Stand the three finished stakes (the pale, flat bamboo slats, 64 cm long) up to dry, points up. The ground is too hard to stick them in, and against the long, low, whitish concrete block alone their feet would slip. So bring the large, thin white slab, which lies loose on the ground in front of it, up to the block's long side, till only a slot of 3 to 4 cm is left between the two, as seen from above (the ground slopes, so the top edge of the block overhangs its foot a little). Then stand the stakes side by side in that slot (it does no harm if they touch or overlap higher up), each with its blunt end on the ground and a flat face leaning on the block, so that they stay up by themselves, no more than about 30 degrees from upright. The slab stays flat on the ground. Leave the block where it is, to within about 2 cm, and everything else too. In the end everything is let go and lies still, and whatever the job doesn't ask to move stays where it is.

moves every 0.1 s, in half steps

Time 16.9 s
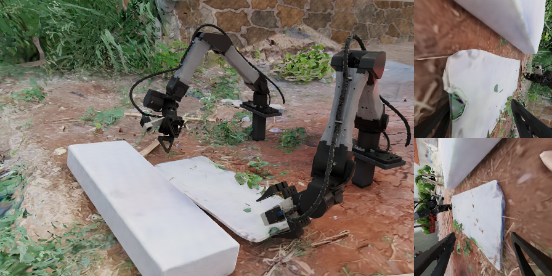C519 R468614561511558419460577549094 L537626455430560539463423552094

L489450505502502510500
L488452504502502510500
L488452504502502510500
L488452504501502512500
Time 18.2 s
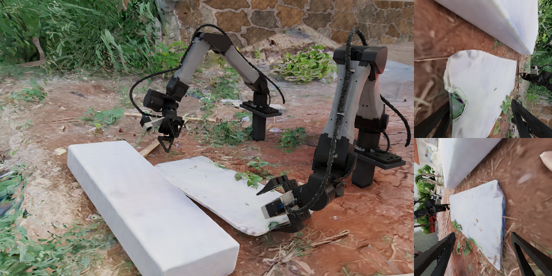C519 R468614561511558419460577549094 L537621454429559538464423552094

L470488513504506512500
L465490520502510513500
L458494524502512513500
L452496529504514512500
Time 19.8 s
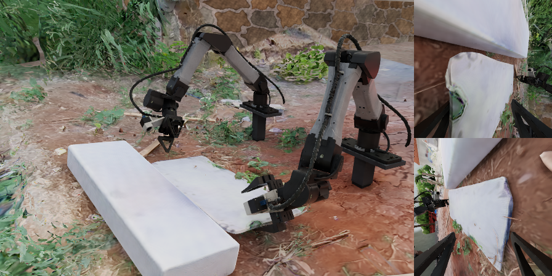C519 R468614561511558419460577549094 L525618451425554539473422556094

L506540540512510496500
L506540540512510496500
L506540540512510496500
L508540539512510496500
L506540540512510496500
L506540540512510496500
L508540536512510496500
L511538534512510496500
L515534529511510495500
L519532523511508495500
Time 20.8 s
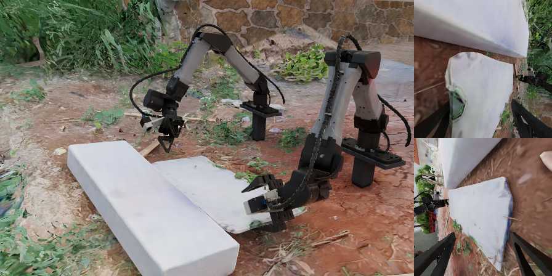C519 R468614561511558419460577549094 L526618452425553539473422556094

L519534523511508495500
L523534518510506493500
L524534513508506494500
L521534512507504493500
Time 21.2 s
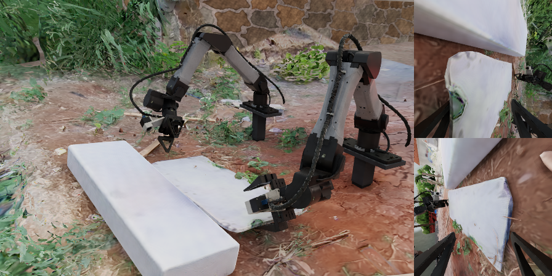C519 R468614561511558419460577549094 L527617452425552541474420555094

L520540511507504493500
L519546509506504491500
L517548510504504492500
L517552510504502492500
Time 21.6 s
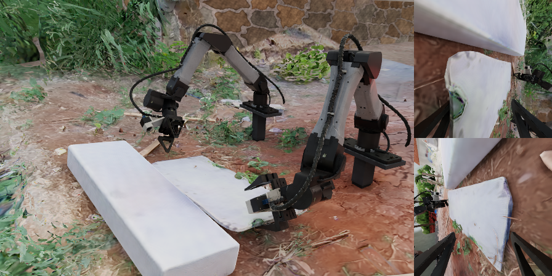C519 R468614561511558419460577549094 L527617452426552542475420554094

L517552510504502492500
L517552510504502492500
L517552510504502492500
L517552510504502492500
L517552510504502492500
L516546509503502490500
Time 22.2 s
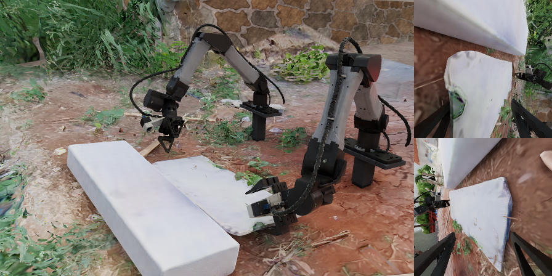C519 R468614561511558419460577549094 L528621452426552543474419553094

L511530509503502493500
L505514507501502494500
L502506503
L501504502
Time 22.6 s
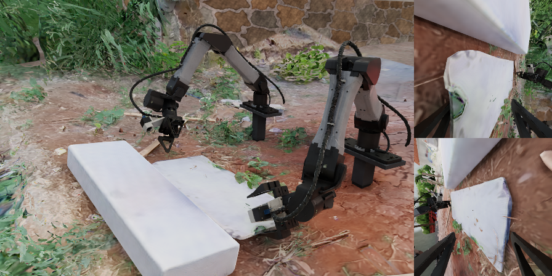C519 R468614561511558419460577549094 L529623453427552544474419553094

L502506503
L501506502
L501506502
L501508502
L504510502
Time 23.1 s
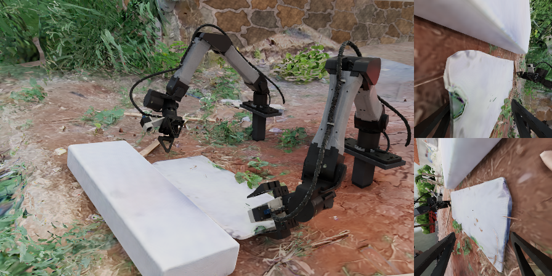C519 R468614561511558419460577549094 L529623453427553544474419553094

L505514504
L505516504500498497500
L504520502
L504524502
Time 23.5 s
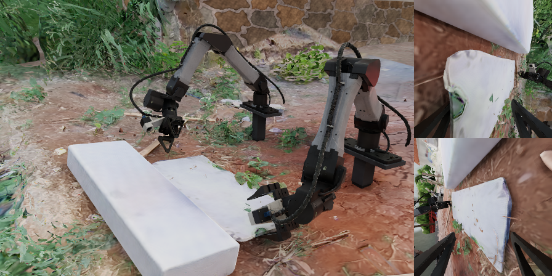C519 R468614561511558419460577549094 L529625453428553544473420553094

L504524502
L504522502
L507514493
L511508485500498497500
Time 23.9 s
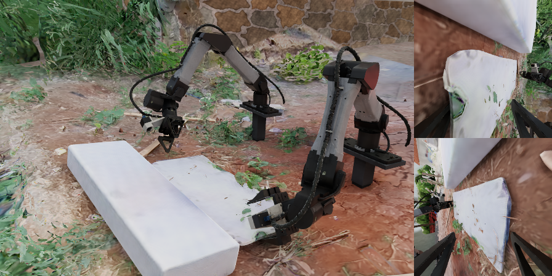C519 R468614561511558419460577549094 L530628453428553544473420553094

L519506475
L528504463499498496500
L532490458
L535478456497496495500
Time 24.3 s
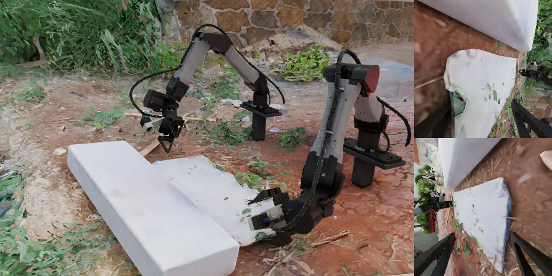C519 R468614561511558419460577549094 L530627452430553547474419552094

L529460458495494496500
L519442465490492497500
L489446481482484498500
R502502499 L463448492474478501500
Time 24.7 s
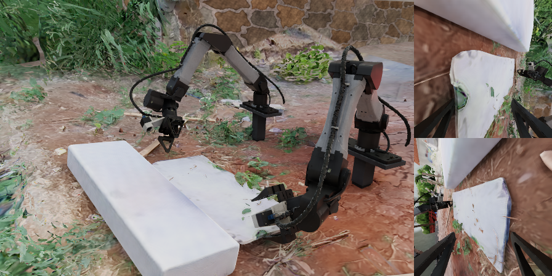C519 R468614561511558419460577549094 L532624451429553546473419552094

R507506500498504501500 L445464492471472503500
R512508499498508501500 L429476493471474508500
R512508496498510501500 L437488493481480511500
R500498490497512507500 L449490497488488511500
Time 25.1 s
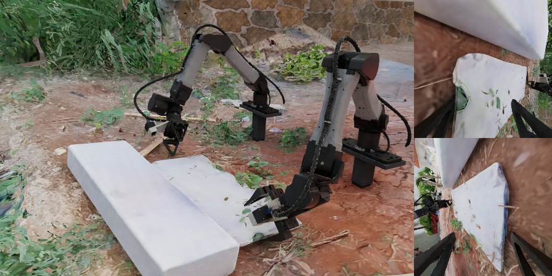C519 R472619563512558420465578551094 L528627451428562530462428559094

R487496485497510510500 L468496503497492507500
R485496481496506512500 L480508507498494501500
R481492479496504512500 L487512509
R487500482497502510500 L495520513502496499500
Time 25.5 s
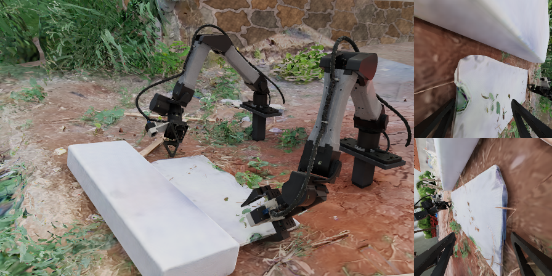C519 R471620563508557419464578551094 L527627451427563527461429559094

R491508484499502506500 L498528514502496496500
R495514486 L501534516504496495500
R498520487 L504538517504496492500
R499522488 L507542517505496489500
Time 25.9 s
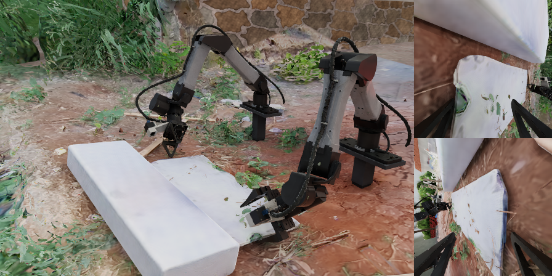C519 R471620562507557418463578551094 L526628451427562527461429558094

R500524490 L510544518504494488500
R499522488 L513548518505494487500
R499520488 L517552517506494484500
R499518488 L519550516507494485500
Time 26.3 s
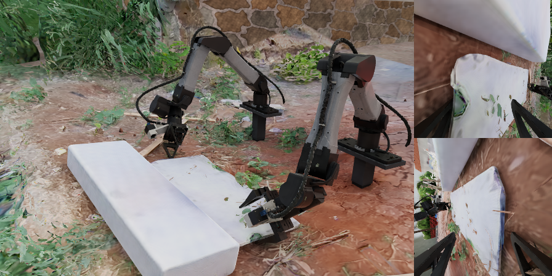C519 R471622562507557418463578551094 L526629452427562528462429559094

R498514490 L519546513507492485500
R498512490 L520542508507492485500
R498510490 L520542508506490484500
R498510490 L520542508506490484500
R498510490 L520542508506490484500
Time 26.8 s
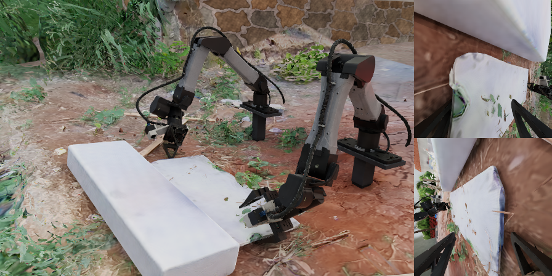C519 R471623562507557418463578551094 L526629452427562528462429559094

R499508491 L520542508504492485500
R495504493 L520542508504492485500
R495502496 L520542508504492485500
R496502498 L520542508504492485500
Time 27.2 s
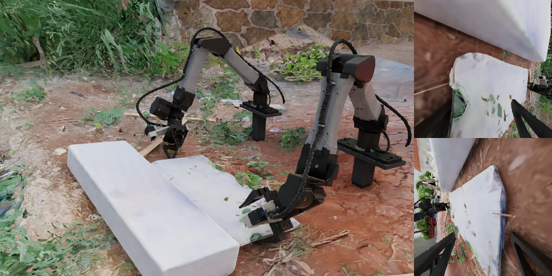C519 R471623561506557418463577551094 L526629452427562528462429559094

L520542508504492485500
L520542508504492485500
L520542508504492485500
L520542508504492485500
R503502498 L519536506506496488500
R505502494 L518532505509500491500
R510502486501502502500 L517522503514508495500
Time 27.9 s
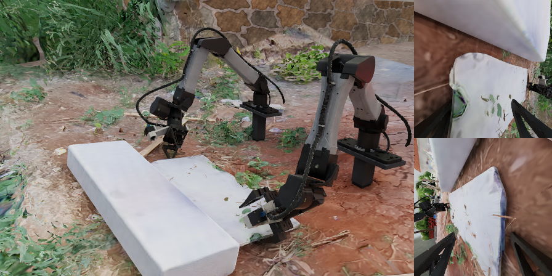C519 R471623560505557418462577551094 L526629452427562530462427558094

R515504480 L516512501516516501500
R518502477501504502500 L514504500516520506500
R519502479 L513496498513522508500
R516494489 L513492498507516507500
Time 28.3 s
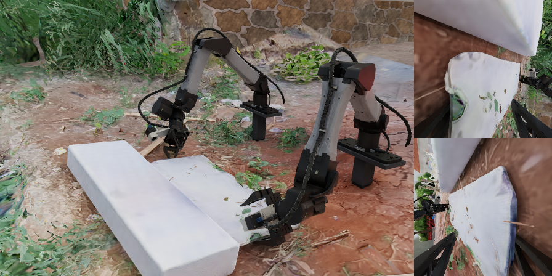C519 R472623557504557418461576552094 L526628452429557541469422554094

R517484493502504499500 L512488499503510505500
R520478493 L512486499501504504500
R520474493 L509484496
R521468495 L508480497
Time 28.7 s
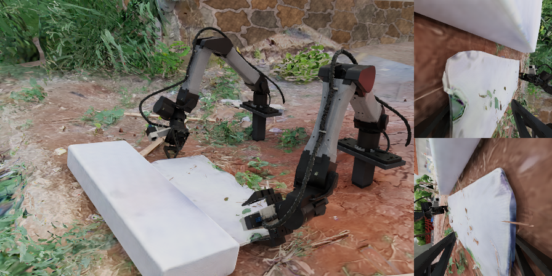C519 R471623556500559419462575554094 L526628453430556545473421555094

R521464495 L508480497
R521460495 L505476497
R521454495496496498500 L506474498
R521454495495494496500 L505474497
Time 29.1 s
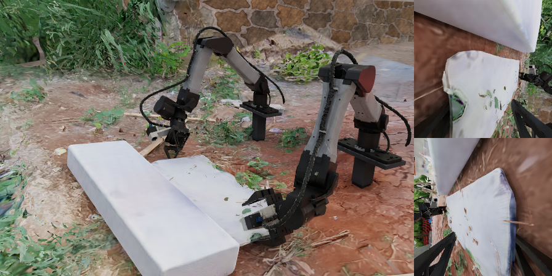C519 R472624556499560420462574556094 L526628453430556545473421555094

R521454495495494496500 L506474498
R519454492493494497500 L505474497
R518454490493494497500 L505474497
R516454491492494499500 L505474497
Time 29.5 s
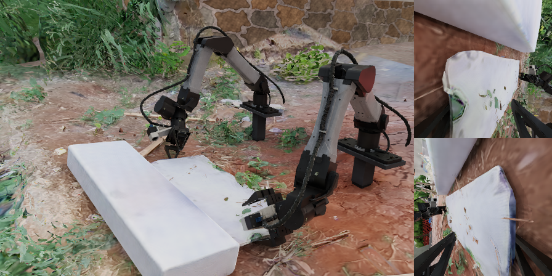C519 R472624557500561421463574556094 L526628453430556545473421555094

R516454491492494499500 L505474497
R515454490492494499500 L505476497
R510456486490494500500 L504476495
R501454480488494504500 L500478493
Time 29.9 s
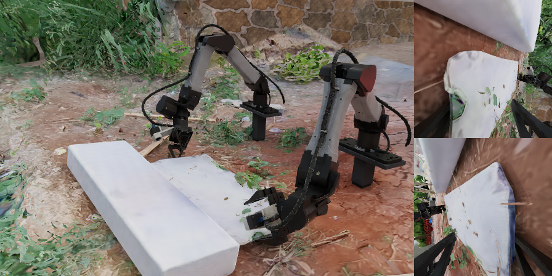C519 R476624559503564423467574559094 L528628454430555546472420553094

R490454475484494509500 L496478491
R487456475484494511500 L490480490496500505500
R486458476485494513500 L489482491496500505500
R485462479486494512500 L488486494496500505500
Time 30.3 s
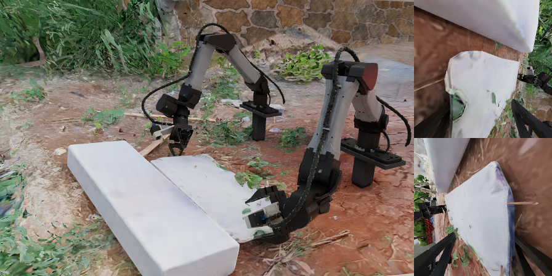C519 R476621558503562422467574558094 L528626453430555545472420554094

R487470482488494511500 L489492495
R490480485490496507500 L492496499
R494488487493496505500 L494498499
R496490491495496503500 L494500502
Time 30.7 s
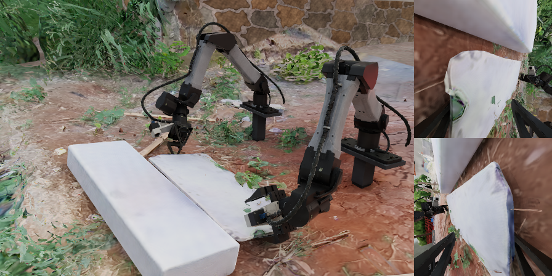C519 R475620557502560420464575556094 L528626452429555545473421555094

R497492492495496503500 L494500502
R498494494 L495500503
R499496496 L495500503
R499498496 L495500503
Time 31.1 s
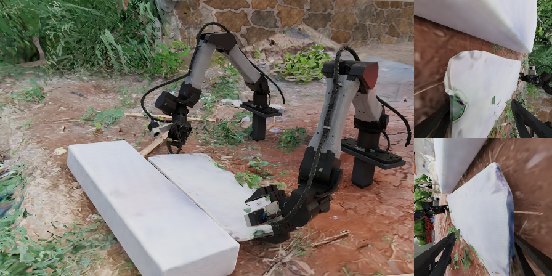C519 R474619556502560420464575555094 L528626452429555544473421555094

R499498496 L495500503
R495498496 L496500508
R492498499 L494500512
R483498500497494500500 L494500519503498500500
R477502506499492498500 L492500527503496500500
R475508510502492496500 L494502536
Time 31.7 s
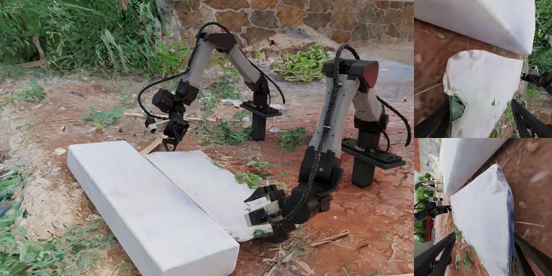C519 R471615555502557418460576552094 L527625452428554543473421555094

R478522518505492494500 L492502540502496499500
R497540519508494490500 L493504532
R508556521510494486500 L493504525
R515568521512494482500 L493506517500496497500
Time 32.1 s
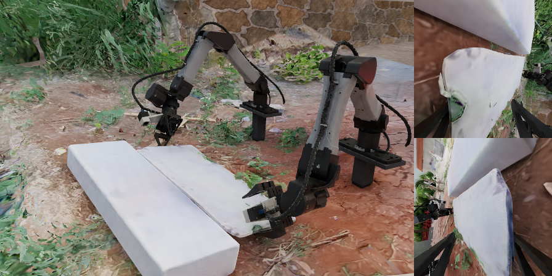C519 R464610555500555416455575549094 L527625457427554543472420553094

R518570519512494482500 L495506513
R518570519512494482500 L496506515
R518570519510496483500 L495506513
R517572517510496483500 L496506512
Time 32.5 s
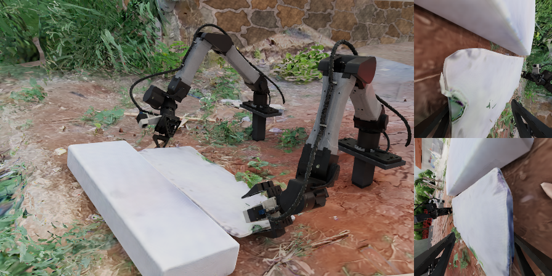C519 R463612556502555417454575548094 L526625457427554542471420552094

R520572518510496483500 L497508510497498500500
R521570517510498483500 L497508510
R523566518510498483500 L499508508
R521562517510498483500 L499508508
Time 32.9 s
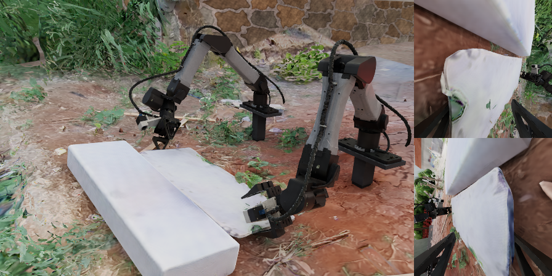C519 R463614556503555417454575548094 L526626457426553541471419552094

R521560517509498484500 L499506508
R521560517509498484500 L499506508
R523560518509498484500 L500508510
R523560516510498483500 L499506508
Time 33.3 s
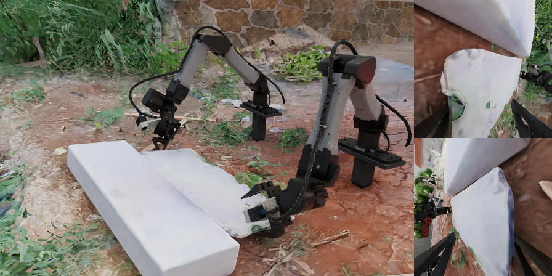C519 R463615556503556417455575548094 L526626458426553541471420552094

R523554516509500484500 L499506508
R521538512508500487500 L500506507
R515518504504500492500 L501504504
R513506501
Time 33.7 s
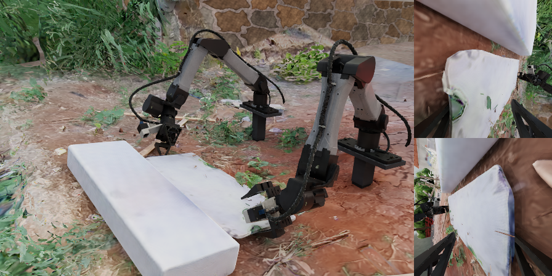C519 R464620558506558419458575550094 L526626458426554541470420552094

R510506500
R510506500
R513506501
R514508502
R515510504
R519512506502502496500
R519514506
R516510506
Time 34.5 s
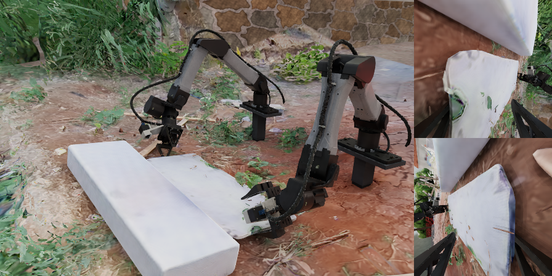C519 R466622559506558419459576551094 L526627458427555540470420552094

R511504502
R508502501 L498498504
R508502501 L498498504
R508502501 L498498504
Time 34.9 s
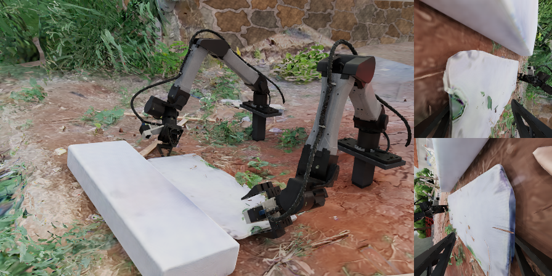C519 R466622559506558419459576551094 L527627458427555540469420552094

R508502501 L498498504
R508502501 L498498504
R508502501 L497498502
R508502501 L497496502
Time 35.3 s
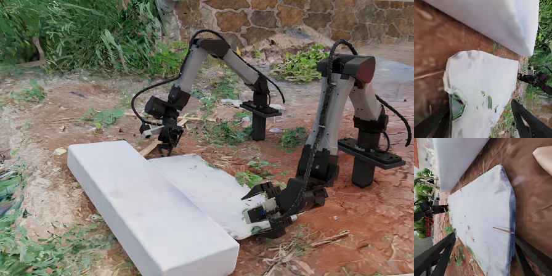C519 R466622559506558418458576550094 L527627458427555540469420552094

R508502501 L497496502
R508504501 L497498502
R508506501 L497500502
R507510503 L496504501
R505514504 L497508500
R505516504 L498508497
R503518505 L498510494
R499518513 L504510485
R495516518 L511510478
R490516524 L518508466
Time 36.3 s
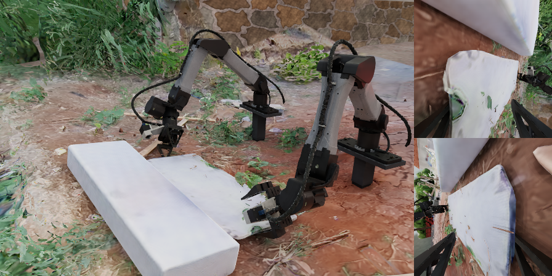C519 R466622559506557418458576550094 L527627458427555541469420552094

R486516532 L526510457
R479510537 L530508452
R472506540504504499500 L533508453
R462494539507506503500 L534502454
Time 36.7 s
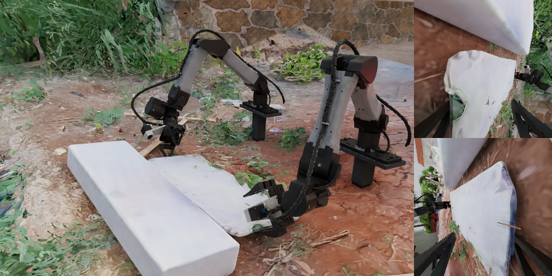C519 R469621559512554417460579546094 L528624456427553544472419551094

R455482537508508504500 L532494455
R439466531509508506500 L533474457493496497500
R426448527510510508500 L531450454492494499500
R422444525510510510500 L527440452490494500500
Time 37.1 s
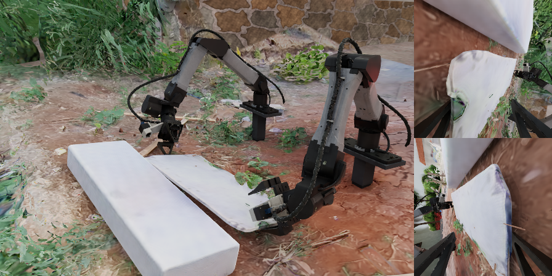C519 R467617558515553417462581545094 L531621456429553546470418548094

R424446524509510513500 L522438451487494502500
R440468530512510511500 L519462455486496500500
R463514545523514501500 L521486456487496499500
R479554557530516494500 L519498455487494499500
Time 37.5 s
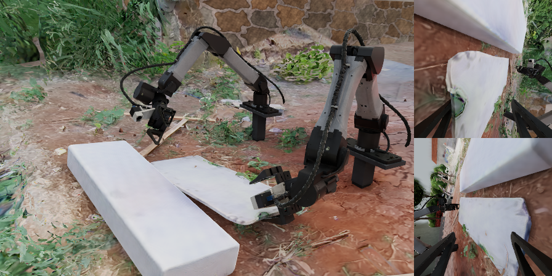C519 R461603554514545412453581535094 L531614456428553546471418549094

R481568560533518491500 L518500456487494499500
R477568558533520494500 L517500454487494499500
R474566557532520497500 L517500454487494499500
R473564553532520497500 L515500458487494499500
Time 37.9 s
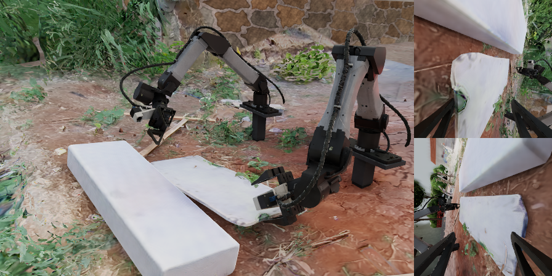C519 R460604556514547413456582537094 L532613453428553544470419550094

R481562543530516498500 L510502469490496500500
R489556530526512499500 L504506488493498497500
R493546517521510502500 L508536511500500490500
R494540512517508503500 L514554524509500484500
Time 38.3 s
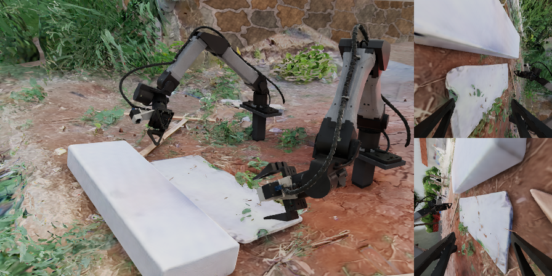C519 R459607560511553416459579545094 L531607447423551539475421556094

R496532508513506501500 L518554522509500484500
R495522506508504501500 L515550519509500484500
R495510503 L513544515508500487500
R496502501 L508526511506500491500
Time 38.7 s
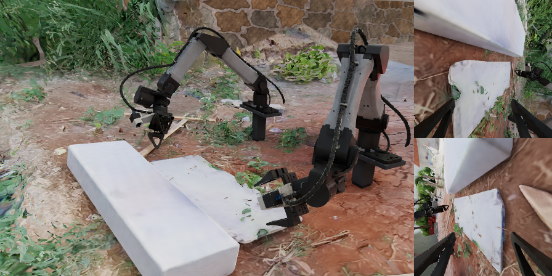C519 R458611562509558419460577550094 L533613449426554541471420553094

R499496498 L503510505
R499496498
R499496498
R499496498
R499496498 L499496498
R499496498 L499496498
R500496497 L499496498
R500496497 L499496498
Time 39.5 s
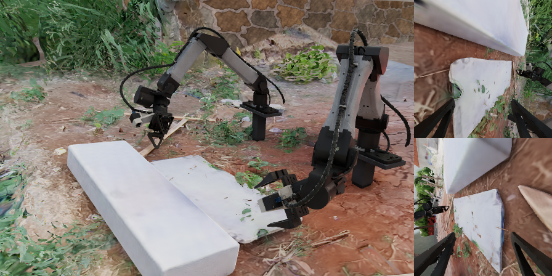C519 R458611562509558419459576550094 L533614449427555541470420552094

R500496497 L499496498
L499496498
hold
L498506497
L497518492
L498536490
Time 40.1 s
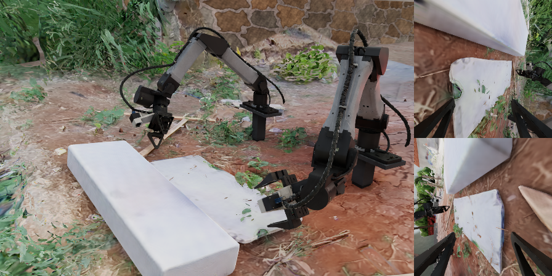C519 R458611562509558419459577550094 L533615449427555541469420552094

L497554485501498502500
L495558489
L491552491
L489540491
